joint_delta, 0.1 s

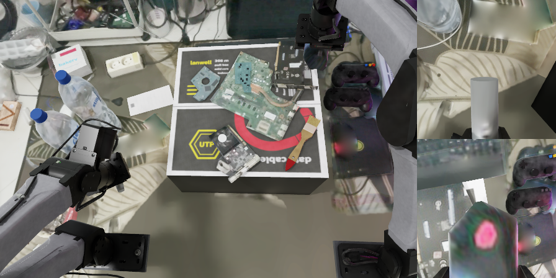R joints 18 132 122 -67 12 25, 486 -189 85, 25 -12 -96, -17 -98 8, 58. L joints -13 60 21 -35 -11 -37, 185 309 3, 30 14 -94, 44 -90 0, 22. Camera 1 -4 701, 36 11 -93, 4 -99 -10

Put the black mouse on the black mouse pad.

R456501499433504430496 L519540452565457383496
